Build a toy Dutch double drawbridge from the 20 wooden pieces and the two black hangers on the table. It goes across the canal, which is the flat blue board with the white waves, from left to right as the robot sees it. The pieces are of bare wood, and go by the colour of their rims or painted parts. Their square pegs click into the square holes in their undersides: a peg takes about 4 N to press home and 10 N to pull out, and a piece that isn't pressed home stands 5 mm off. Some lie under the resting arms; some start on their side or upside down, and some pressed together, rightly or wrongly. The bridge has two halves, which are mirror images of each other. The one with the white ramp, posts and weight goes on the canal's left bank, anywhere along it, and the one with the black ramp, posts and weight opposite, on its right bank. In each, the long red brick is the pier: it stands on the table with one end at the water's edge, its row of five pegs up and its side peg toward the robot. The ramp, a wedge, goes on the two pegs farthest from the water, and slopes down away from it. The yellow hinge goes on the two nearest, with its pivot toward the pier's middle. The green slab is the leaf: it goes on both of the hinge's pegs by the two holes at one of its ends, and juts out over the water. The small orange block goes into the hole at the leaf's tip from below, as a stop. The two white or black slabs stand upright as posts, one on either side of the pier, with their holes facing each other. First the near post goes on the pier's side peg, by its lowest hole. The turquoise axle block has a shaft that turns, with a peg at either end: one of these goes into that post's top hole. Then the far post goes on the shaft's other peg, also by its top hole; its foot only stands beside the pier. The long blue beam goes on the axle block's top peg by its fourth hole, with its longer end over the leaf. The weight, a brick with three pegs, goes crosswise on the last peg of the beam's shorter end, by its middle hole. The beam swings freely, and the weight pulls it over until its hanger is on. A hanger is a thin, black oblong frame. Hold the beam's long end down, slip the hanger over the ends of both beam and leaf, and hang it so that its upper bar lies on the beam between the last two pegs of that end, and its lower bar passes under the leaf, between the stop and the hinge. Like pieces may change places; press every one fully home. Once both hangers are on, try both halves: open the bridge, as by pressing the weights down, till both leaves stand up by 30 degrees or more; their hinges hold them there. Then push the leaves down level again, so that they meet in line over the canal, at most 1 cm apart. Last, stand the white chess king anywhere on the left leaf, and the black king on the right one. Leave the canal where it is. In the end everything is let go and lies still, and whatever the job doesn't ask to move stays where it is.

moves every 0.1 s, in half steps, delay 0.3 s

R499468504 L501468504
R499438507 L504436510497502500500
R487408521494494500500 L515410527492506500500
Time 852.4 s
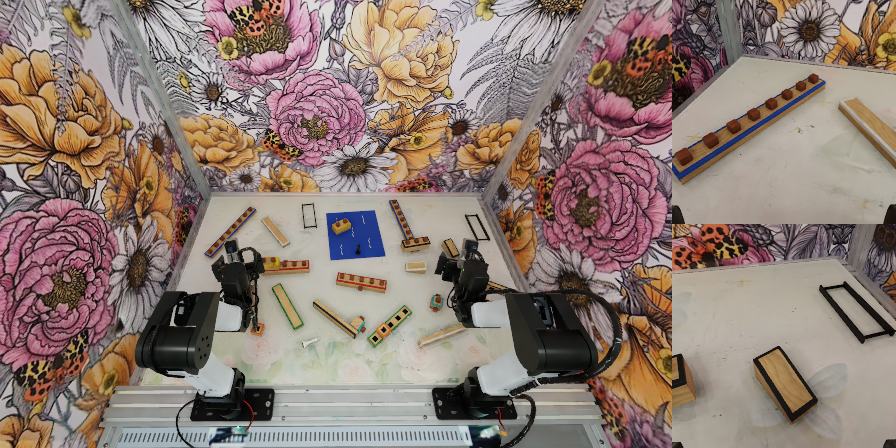C550 R601697379522533592597497477093 L427693379471523593596501529092

R477396534489490500500 L527400541486512500500
R463414528475486500500 L538424538472516500500
R455440514463482500500 L549452524458522500500
R452450491455480500500 L555458504452524500500
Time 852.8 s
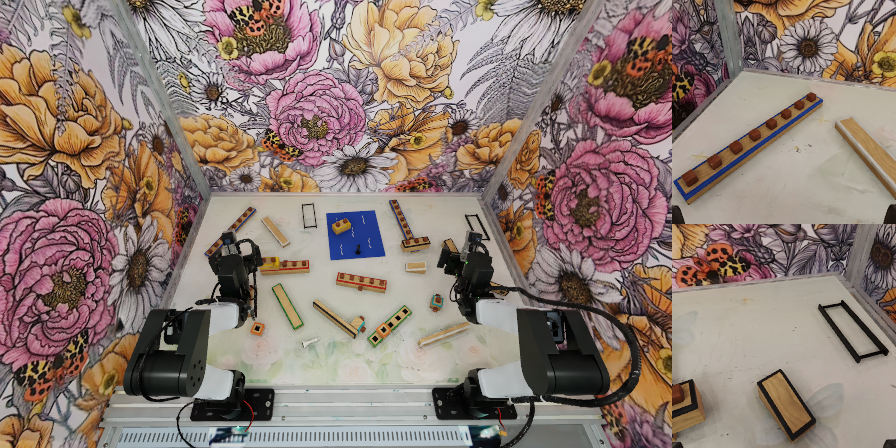C550 R601683383521530593598498478093 L427678383472521594596500529092

R452444477455480500500 L557450489452526500500
R452434457455478500500 L557440466452526500500
R451428442458478500500 L554436449452526500500
R455430418455478500500 L551436424452526500500
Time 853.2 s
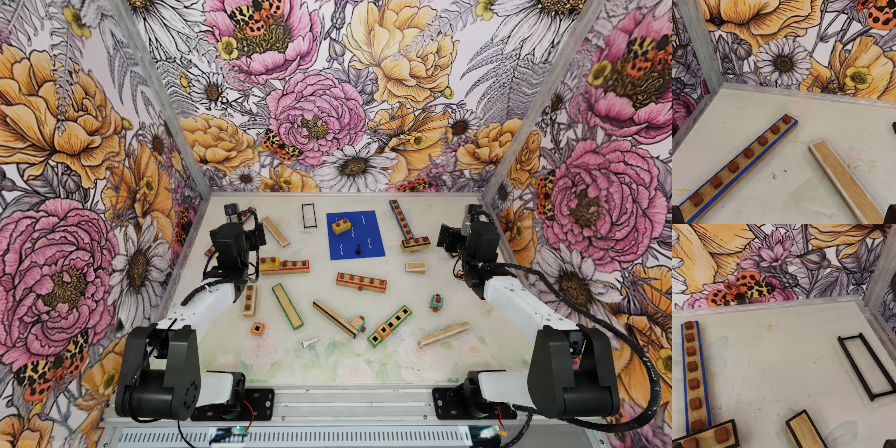C550 R594668388513542590599496487093 L435665389481535592598503519092

R455432401455478500500 L548436407452526500500
R459434380455478500500 L543438381450526501500
R461436364455478500500 L539438366450526501500
R469444347455478500500 L529444345450526501500
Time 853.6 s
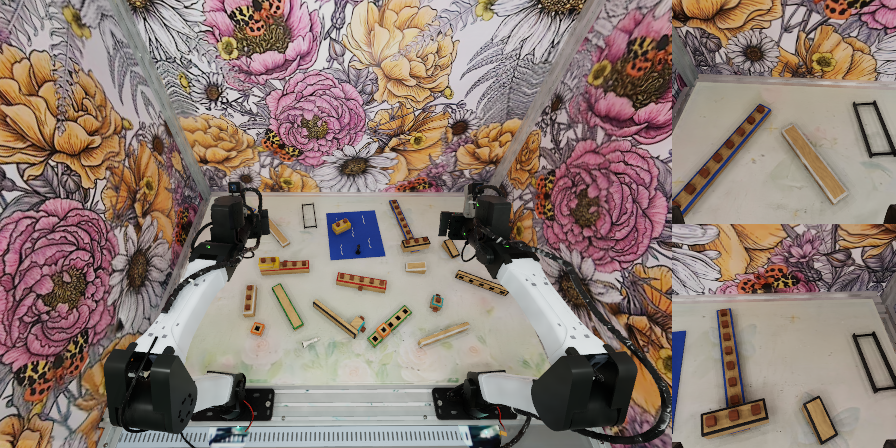C550 R588651382504554584600496497093 L442650384492550586600504507092

R474450337455478500500 L523452330450526501500
R482464329456480498500 L516464320452524500500
R485472326458480500500 L513472315453524501500
R491486340460482500500 L506486330456520501500
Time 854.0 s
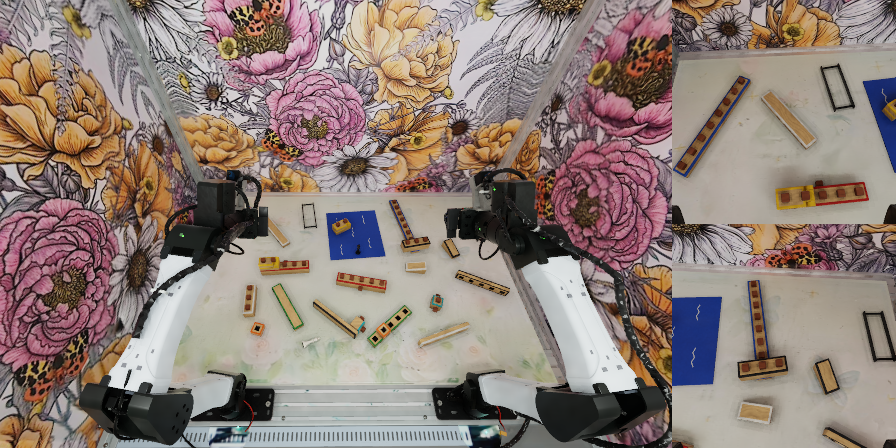C550 R583635365496565576600497508093 L448636367502564577600503495092

R495494356465486498500 L502494346460518503500
R495510398470490499500 L499508391469512503500
R496518436476492499500 L500516429477510503500
R499520465482496499500 L500518460484506501500
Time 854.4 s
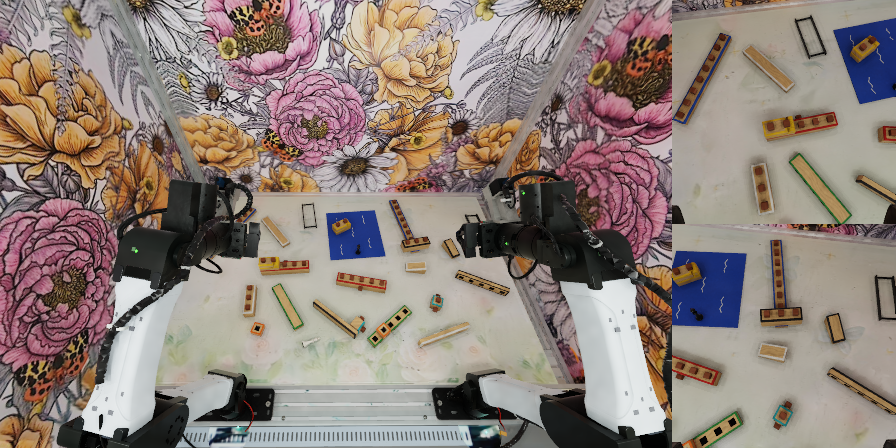C550 R581627343491574567599499515093 L449627344509574566599501486092

R497514480489496500500 L501510476490506501500
R499508487493496499500 L503506483493506501500
R497506489494496500500 L503504486494504500500
R499504490 L501502487
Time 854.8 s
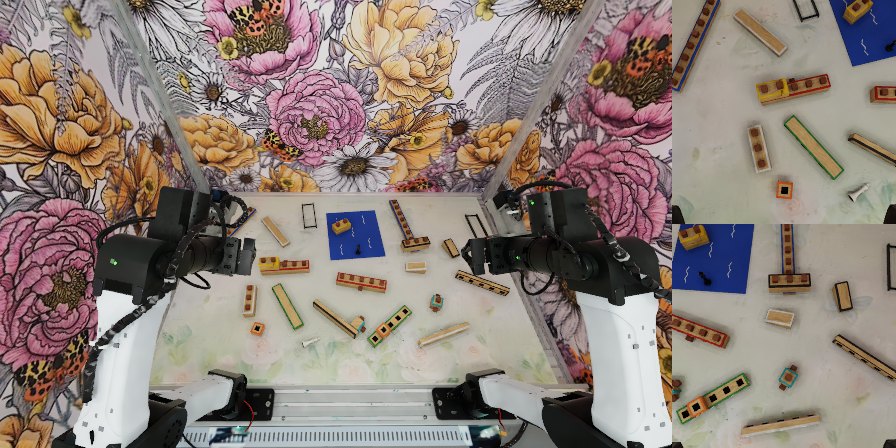C550 R581628337490579561598500517093 L449629338510579560599500484092

R499504490 L503500489
R497504492 L503500489
R497504492 L503500489
R497504492 L501500490
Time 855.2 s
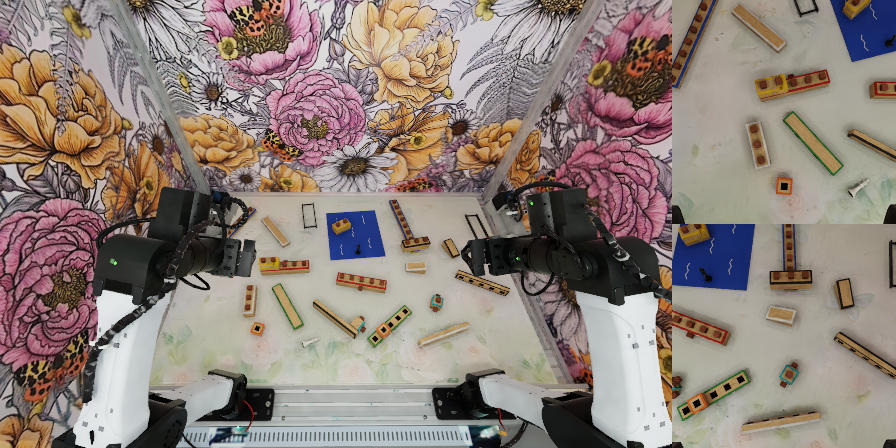C550 R581629336489579560598500518093 L449629337510580559599500484092

R499504493 L501500490
R499504493 L501500490
R499504493 L503500489
R497504492 L503500489
R497504492 L503498492
R499502493 L501498493
R500502494 L501498493
R500502494 L501498493
R500502494 L501498493
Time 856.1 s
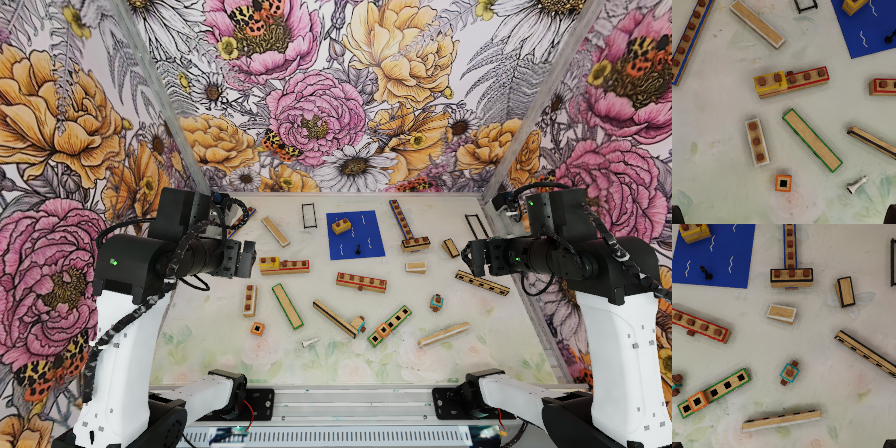C550 R581629336489580560598500518093 L449629337510580559599500483092

R497502494 L501498493
R497502494 L501498493
R499502496 L501498493
L501498496
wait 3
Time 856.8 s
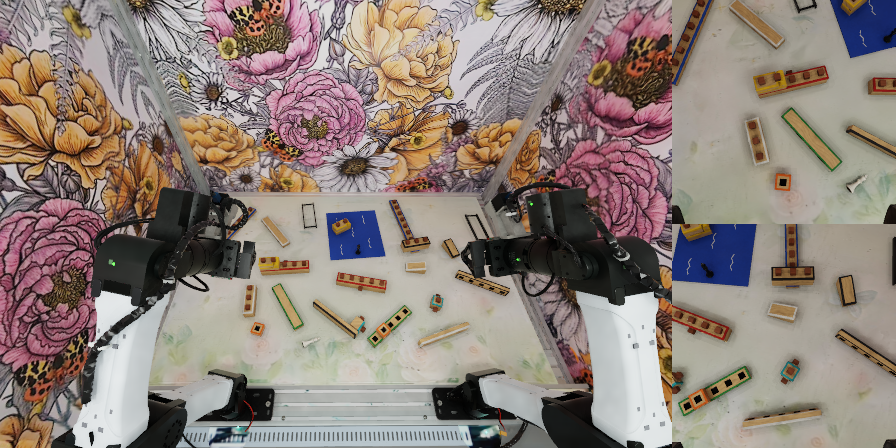C550 R580629336489580559598500519093 L449629336510580558599500483092

hold
hold
hold
hold
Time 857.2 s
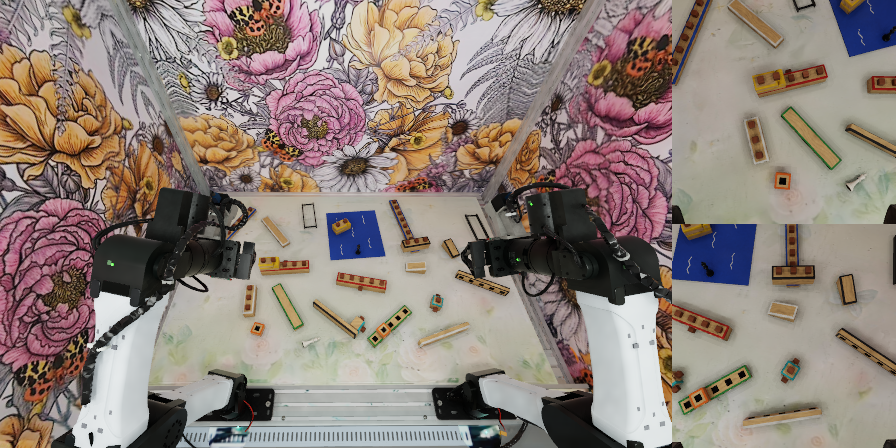C550 R580629335489580559598500519093 L449629336511581558598500483092

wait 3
R501510530497500497500
R503522559494498494500
R508542599489494491500
R512560634486494489500
R521574649487490490500
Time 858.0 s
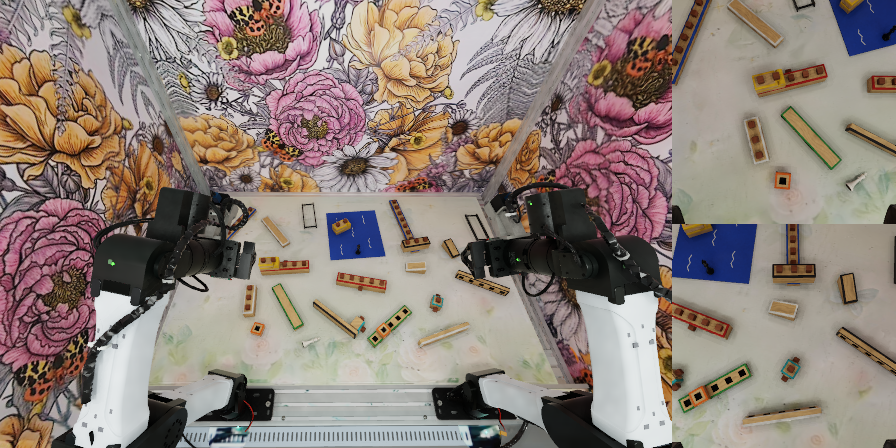C550 R580630337489581557598499520093 L449629336511581558598500482092

R525578647490488490500
R535578632494488491485
R538586623493486493485
R544600618492486494474
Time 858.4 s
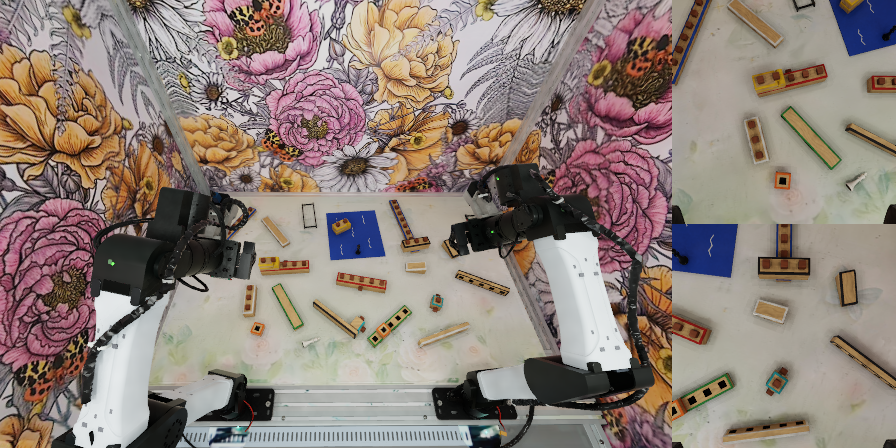C550 R583643358493589544597497523093 L449629336511581558598500482092

R549610612490486496482
R552616601492486497489
R555622589492486497500
R556630577490486499500
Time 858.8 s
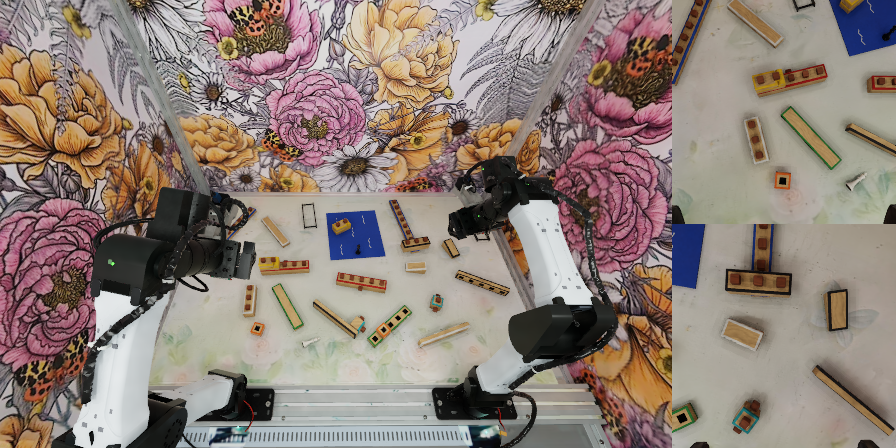C550 R590659377494593536596496528061 L449629336511581558598500482092

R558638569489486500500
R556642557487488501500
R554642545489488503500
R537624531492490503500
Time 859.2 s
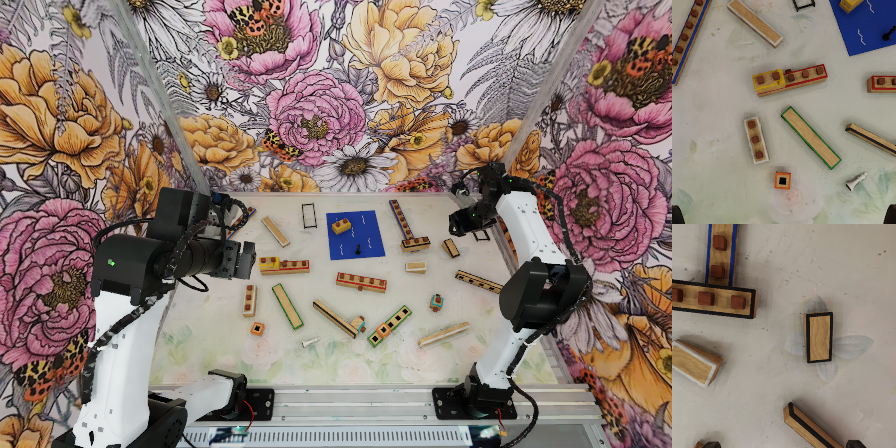C550 R599679390493595529594497533059 L449629336511581558598500482092

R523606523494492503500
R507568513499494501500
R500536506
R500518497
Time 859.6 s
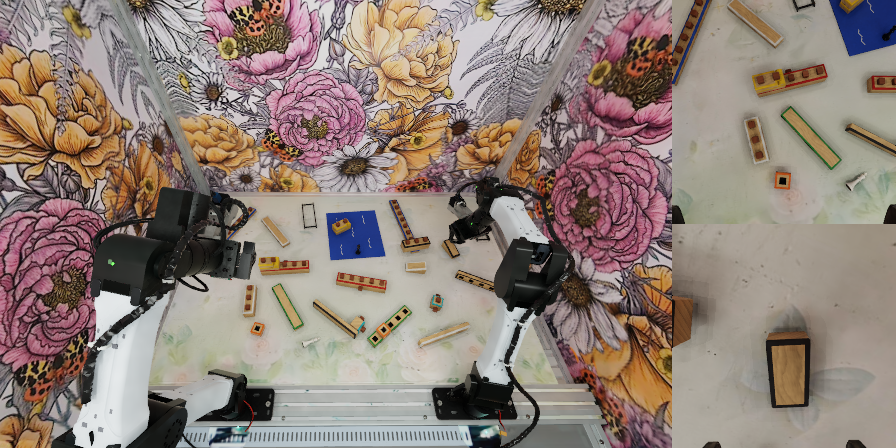C550 R607700397492597523593499537059 L449629336511581558598500482092

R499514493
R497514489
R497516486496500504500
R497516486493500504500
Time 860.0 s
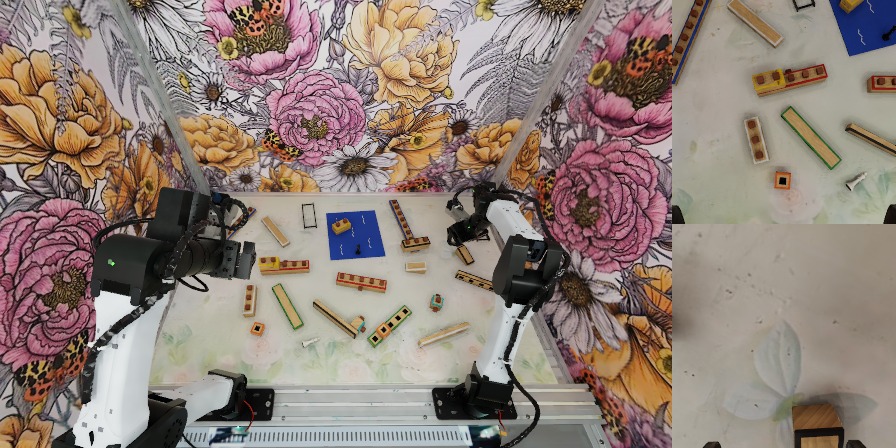C550 R607702399492596525592498538059 L449629336511581558598500482092

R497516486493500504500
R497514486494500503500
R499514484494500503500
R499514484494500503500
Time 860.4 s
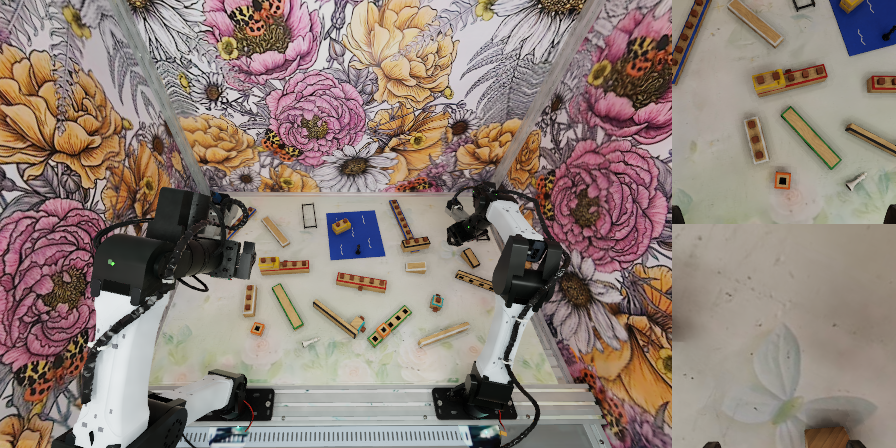C550 R607703399492596525592498539059 L449629336511581558598500482092

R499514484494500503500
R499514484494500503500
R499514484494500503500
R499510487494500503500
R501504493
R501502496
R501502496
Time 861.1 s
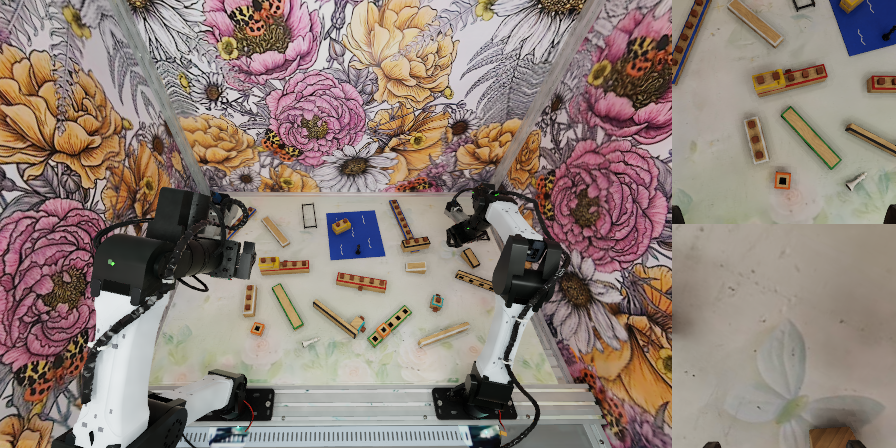C550 R607704398491597524592499539059 L449629336511581558598500482092

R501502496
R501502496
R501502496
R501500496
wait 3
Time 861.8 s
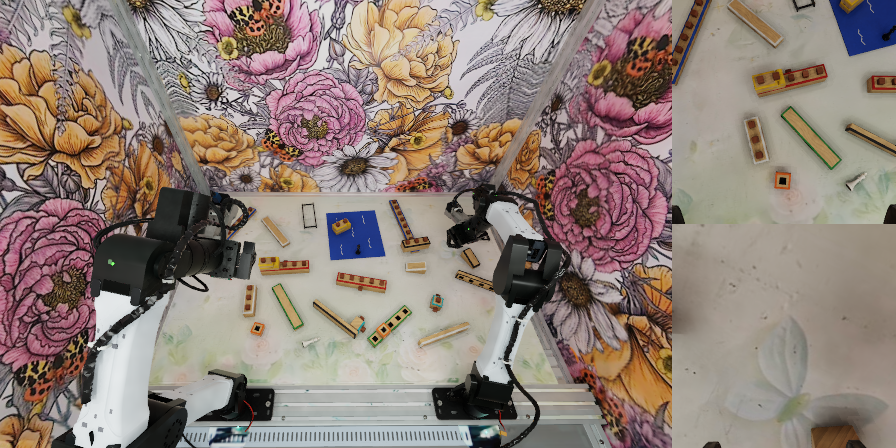C550 R607704397490597523592500539059 L449629336511581558598500482092

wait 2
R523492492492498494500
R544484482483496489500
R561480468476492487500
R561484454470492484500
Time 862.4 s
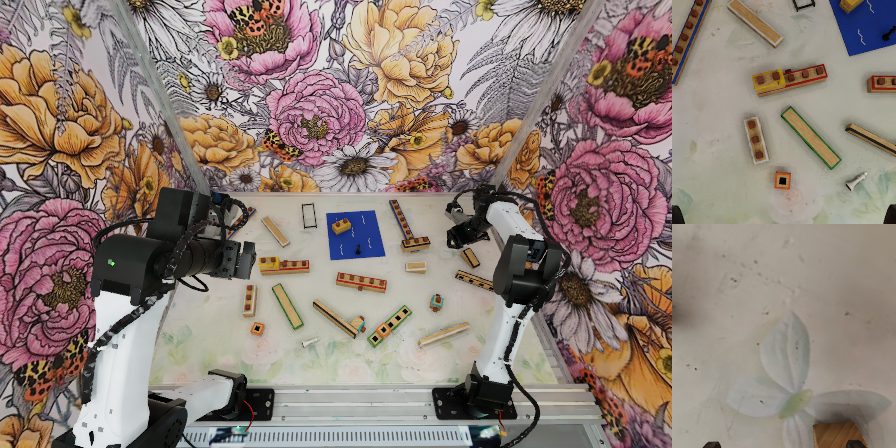C550 R607704397490597522592501539059 L449629336511581558598500482092

R551490444469490486500
R537496446470490487500
R527498453473492490500
R520508463479494493500
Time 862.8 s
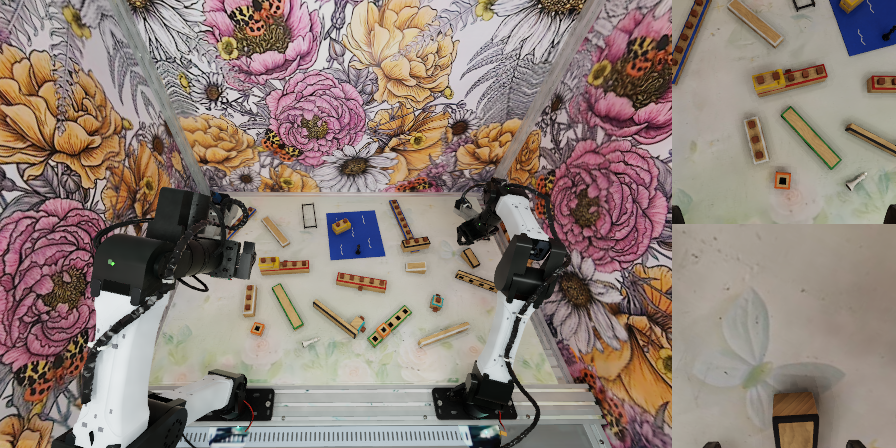C550 R616700395495599515591498541059 L449629336511581558598500482092

R517516469483496494500
R516522473486496494500
R514524477487496493500
R511528477487496493500
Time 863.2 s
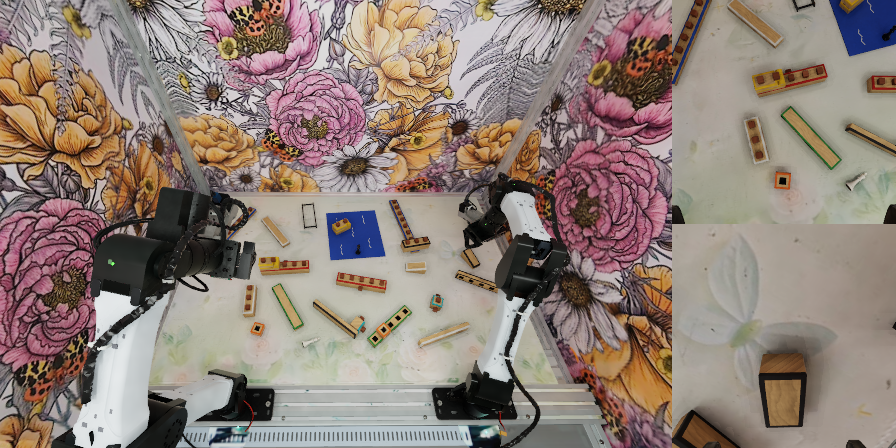C550 R619699391497600507590500544059 L449629336511581558598500482092

R510532476486498494500
R510530479487498496500
R511524483490498496500
R510520484493500496500
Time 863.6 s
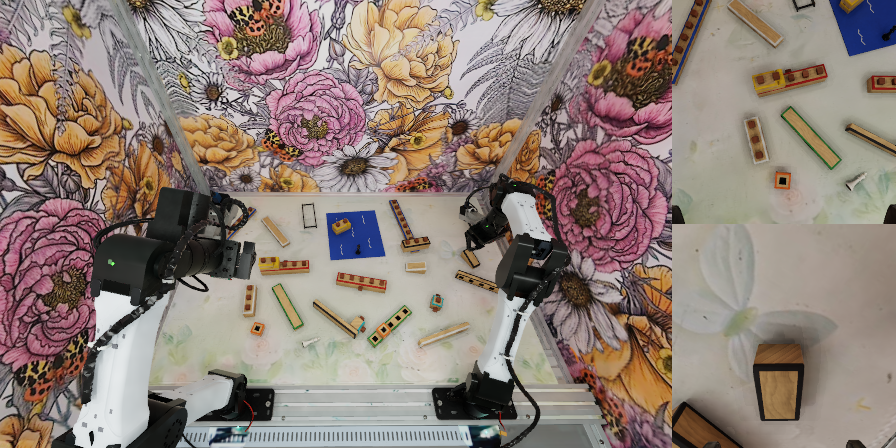C550 R621701390498600504589500545059 L449629336511581558598500482092

R507516484493500496500
R506514489493500496500
R506510492496500496500
R506510492496500496500
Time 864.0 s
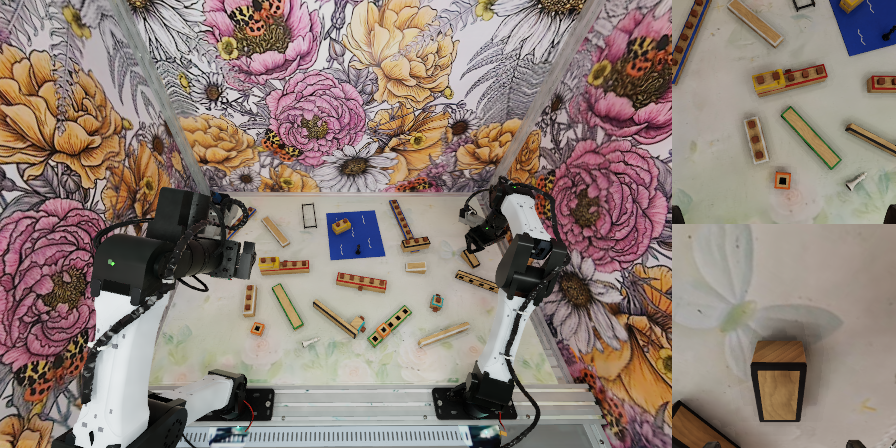C550 R621703389498600502589501546059 L449629336511581558598500482092

R506510492496500496500
R506510492496500496500
R504510490496500496500
R506508492496500496500
R503504494
hold
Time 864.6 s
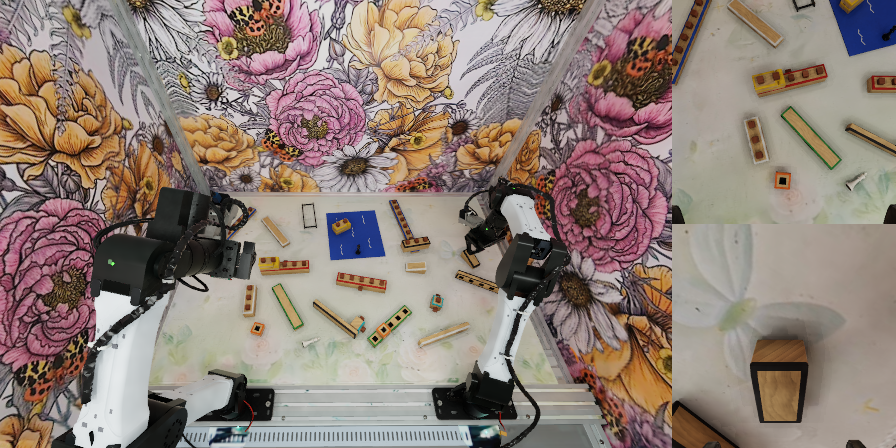C550 R621703389499600501589500546059 L449629336511581558598500482092

hold
hold
R499518496
R494532494500502500500
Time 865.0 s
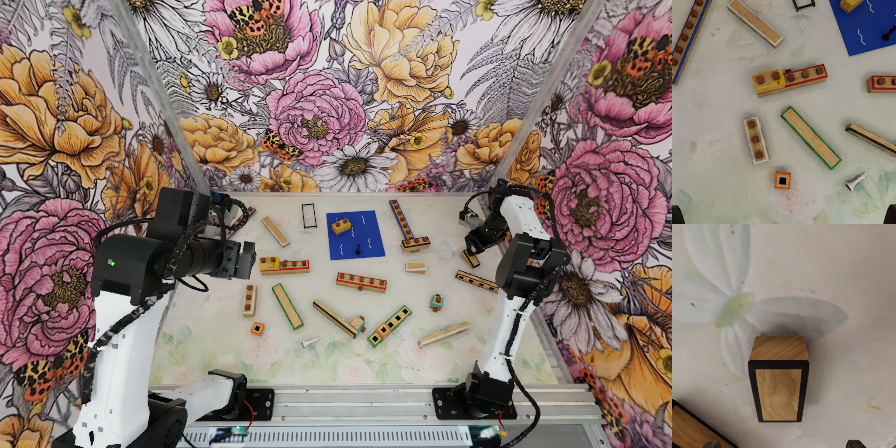C550 R622704388500600501589500546059 L449629336511581558598500482092

R493536496
R496526504506502500500
R499514513510502499500
R499510513508502500500
R497506511508502500500
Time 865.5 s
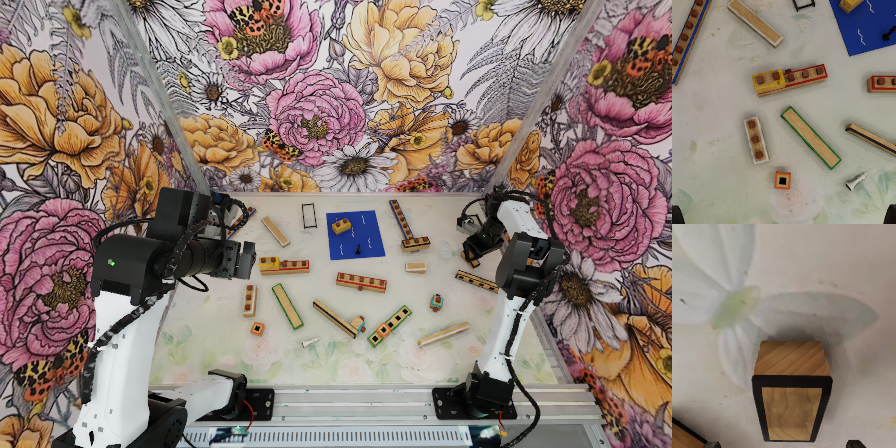C550 R621711386499600497589502545059 L449629336511581558598500482092

R497500511507502499500
R496502507
R496502507
R497506506
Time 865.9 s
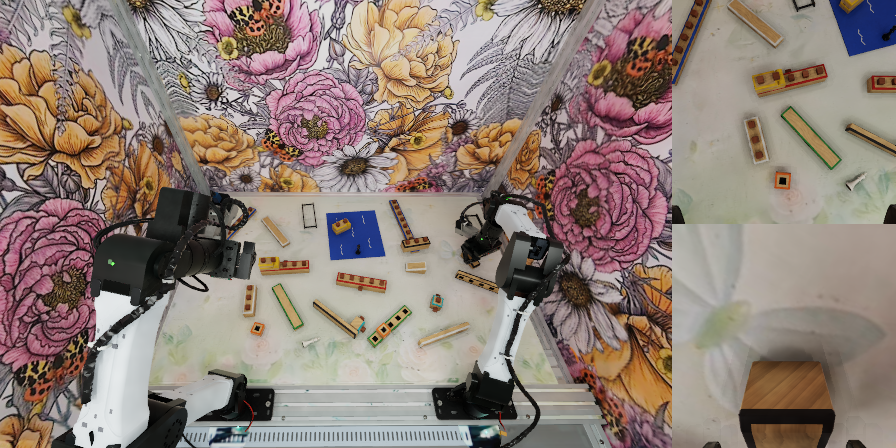C550 R622714386500600499589501546059 L449629336511581558598500482092

R496504504
R496500504
R496498504
R494496503
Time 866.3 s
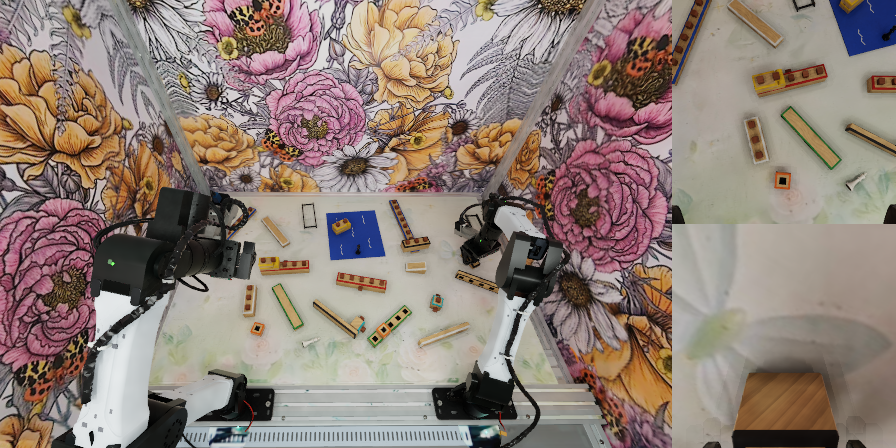C550 R622715387500600500589500546059 L449629336511581558598500482092

R494496503
R496496501
R496496501
R494496500
